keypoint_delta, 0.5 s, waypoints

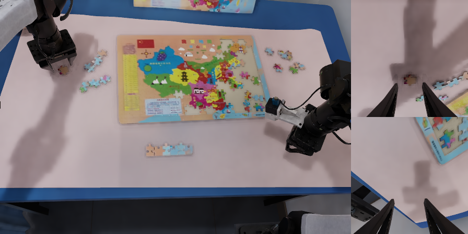R 385 629 241, 0 100 0, 53 0 85, 60. L -238 674 448, 1 100 0, 87 -1 50, 49. Camera 700, 11 90 41, 99 -12 0

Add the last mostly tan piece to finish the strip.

R500500500502500504498500496 L500515501496500492503498499
